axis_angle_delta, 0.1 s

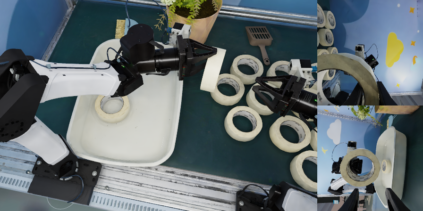R 263 -194 234, 39 91 -13, 8 -18 -98, 39. L 289 -59 291, 28 -96 4, 3 5 100, 23. Camera -117 -1 746, 47 9 -88, 19 -98 0

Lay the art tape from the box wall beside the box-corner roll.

right position: 0.4 1.1 0.4; rotation: 0.35 -0.51 0.78 2.7; gripper: 4.0
left position: 0.0 0.1 2.0; rotation: -0.76 -0.64 0.08 4.8; gripper: 0.0
